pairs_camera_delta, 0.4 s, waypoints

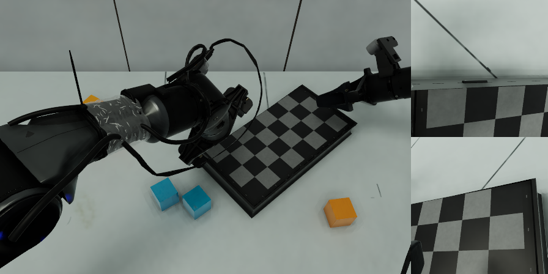R 269 -87 725, -72 10 69, 65 -26 71, 100. L 27 -8 662, 19 19 96, 64 -77 3, 100. Camera 619, -1 -60 -80

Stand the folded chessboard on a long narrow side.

R: position x=+0 y=+0 z=+0 | L: position x=-1 y=+0 z=+0 rotation rx=+0.1 ry=-0.4 rz=-0.1
